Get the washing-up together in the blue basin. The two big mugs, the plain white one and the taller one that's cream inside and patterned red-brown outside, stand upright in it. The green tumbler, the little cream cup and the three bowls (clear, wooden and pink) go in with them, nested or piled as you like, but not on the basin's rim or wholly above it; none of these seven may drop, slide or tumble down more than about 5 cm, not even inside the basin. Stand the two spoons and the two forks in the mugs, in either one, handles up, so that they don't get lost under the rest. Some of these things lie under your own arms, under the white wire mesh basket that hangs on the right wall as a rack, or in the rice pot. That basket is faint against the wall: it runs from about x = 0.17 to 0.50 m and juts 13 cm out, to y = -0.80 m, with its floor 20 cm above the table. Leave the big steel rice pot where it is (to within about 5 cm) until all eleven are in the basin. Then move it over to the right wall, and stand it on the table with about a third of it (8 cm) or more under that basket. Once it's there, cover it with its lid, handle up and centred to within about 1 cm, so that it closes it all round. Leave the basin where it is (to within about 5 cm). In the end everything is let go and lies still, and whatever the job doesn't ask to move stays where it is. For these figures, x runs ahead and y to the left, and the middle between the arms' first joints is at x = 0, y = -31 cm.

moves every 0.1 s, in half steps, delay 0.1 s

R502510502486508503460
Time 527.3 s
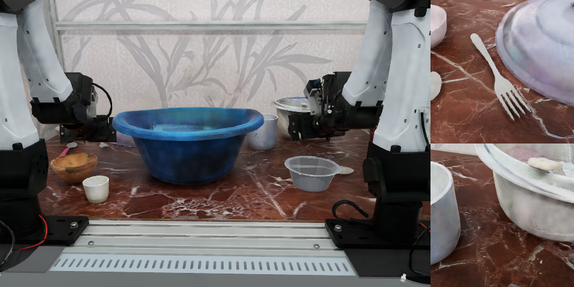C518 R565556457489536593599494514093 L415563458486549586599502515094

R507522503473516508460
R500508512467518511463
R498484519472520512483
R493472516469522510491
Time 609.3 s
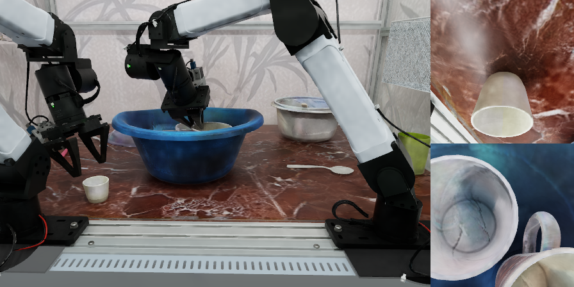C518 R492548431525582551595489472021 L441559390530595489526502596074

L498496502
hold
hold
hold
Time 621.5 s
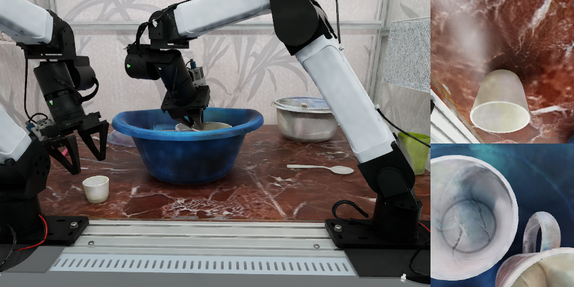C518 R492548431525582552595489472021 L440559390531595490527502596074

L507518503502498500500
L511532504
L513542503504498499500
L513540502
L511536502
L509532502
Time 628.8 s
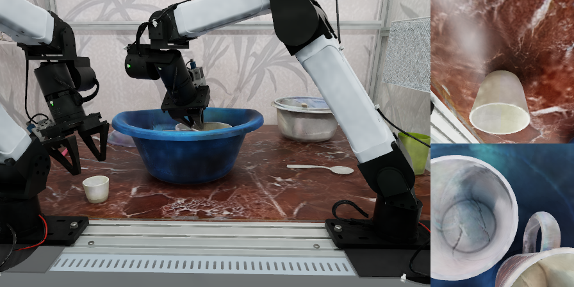C518 R492548431525582552595489472021 L440559390531595489528502596074

hold
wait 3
L507518503502496500500
L511532504
L513542503
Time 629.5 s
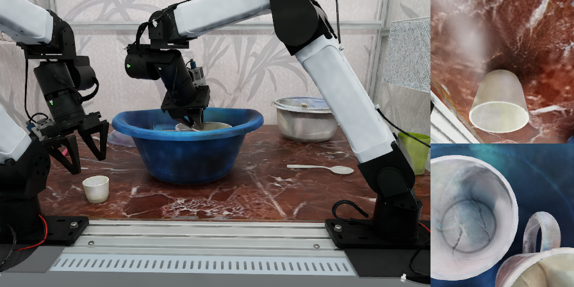C518 R492548431525582552595489472021 L441559391531595491527500596074

L511542502502496500500
L509536502
L508534500
L508532498
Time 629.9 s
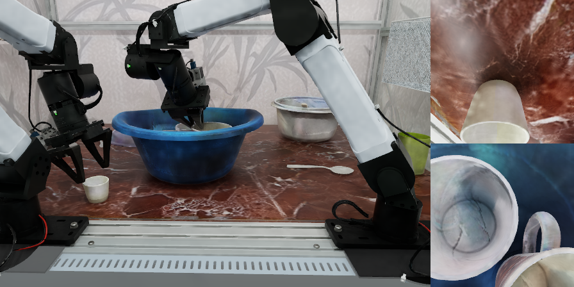C518 R492548431525582552595489472021 L442564390531595492527499596074

L507530496498498500500
L505528497
L507530494
L505528493
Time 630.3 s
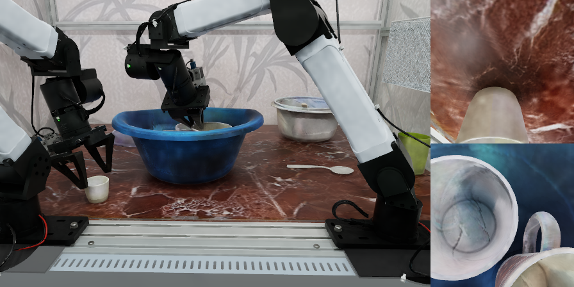C518 R492548431525582552595489472021 L443567390531595492527499596074

L503522493
L501516496
L501514496
L501514494494498501500
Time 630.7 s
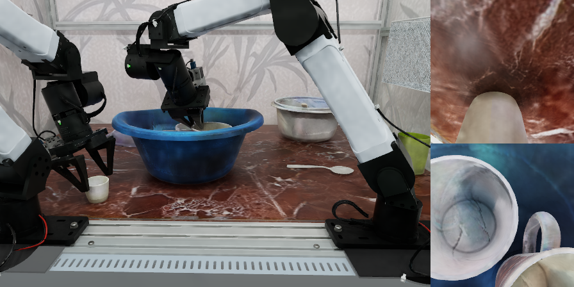C518 R492548431525582552595489472021 L443568390531595493527499596074

L500514492494498501500
L501512494
L501508496
hold
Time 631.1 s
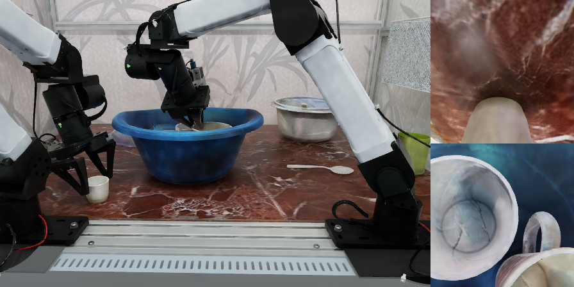C518 R492548431525582552595489472021 L443569389531595491527501596074

hold
hold
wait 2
L491476496
L484454493496504501500
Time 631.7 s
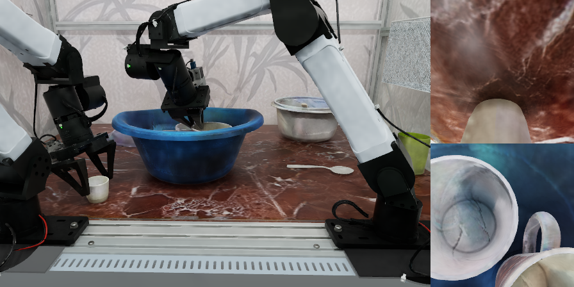C518 R492548431525582552595489472021 L443569389531595490526501596074

L482434500498502500500
L480424512504502499500
L485446505
L491470494
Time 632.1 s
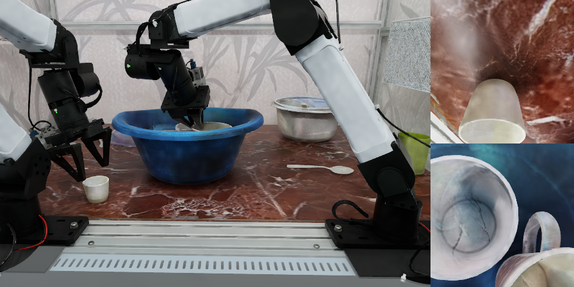C518 R492548431525582552595489472021 L441561392531595492524500597074

L496486489
L497488495
L498488498
L498488500
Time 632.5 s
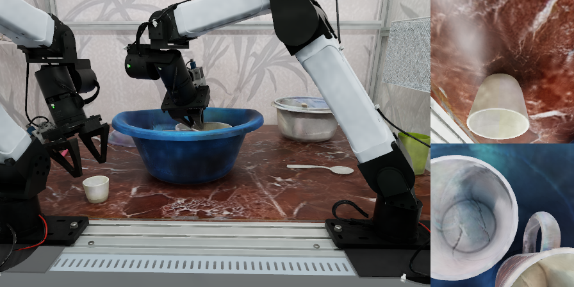C518 R492548431525582552595489472021 L441560390531595490526502597074

L498488502
L499490504
L498496502
hold
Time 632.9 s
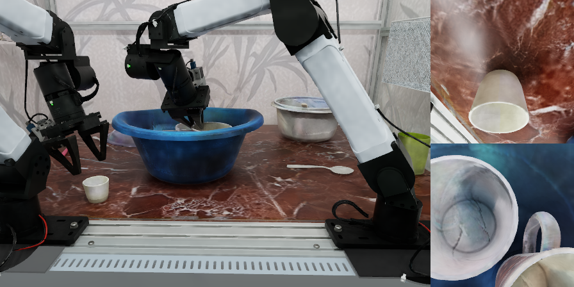C518 R492548431525582552595489472021 L440559390531595490527501596074

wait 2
L505518503
L509532504502498500500
L513542503
L513542502
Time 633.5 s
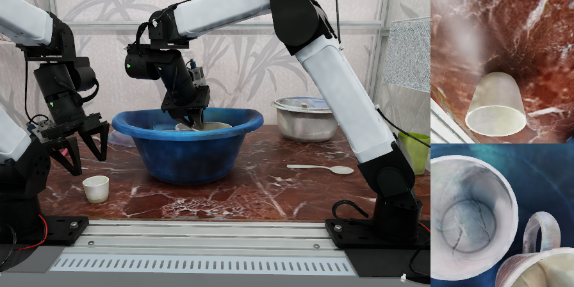C518 R492548431525582552595489472021 L441561390531595491527500596074

L511536504
L509532502
L508530498
L507530496
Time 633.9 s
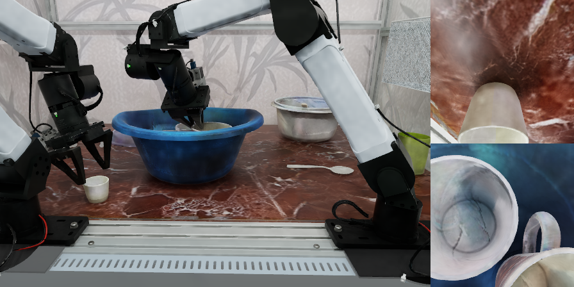C518 R492548431525582552595489472021 L442565390531595492527499596074

L507530494496498501500
L507530494
L507526494
L505520495
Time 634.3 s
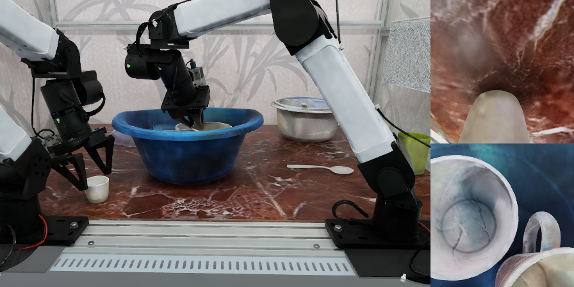C518 R492548431525582552595489472021 L443567390531595491528500596074

L504516497
L501514496
L501514494
L501514494
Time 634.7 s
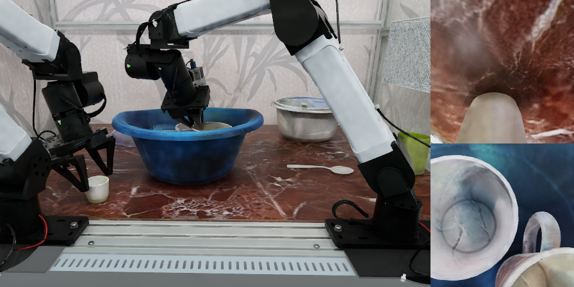C518 R492548431525582552595489472021 L443568390531595492527499596074

L501512494
L502506498
hold
hold
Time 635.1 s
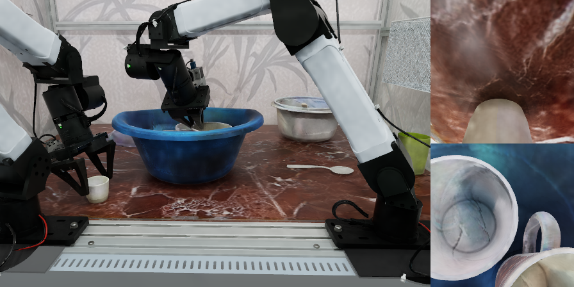C518 R492548431525582552595489472021 L443569390531595491526501596074

hold
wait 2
L493476497498502500500
L485454495496504501500
L482434502498502500500
